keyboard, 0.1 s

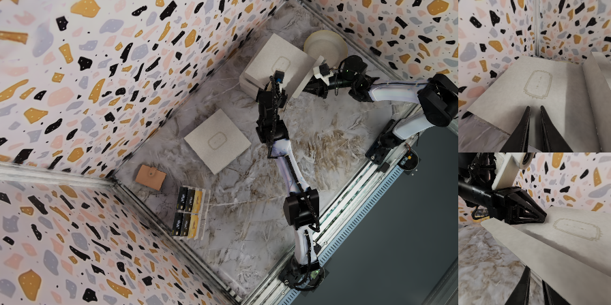R 269 1007 415, -98 19 -9, -7 9 99, 17. L 166 976 421, 22 35 91, 97 1 -24, 16. Camera 1164, 0 99 16, 100 0 0

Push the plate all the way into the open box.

R> a1
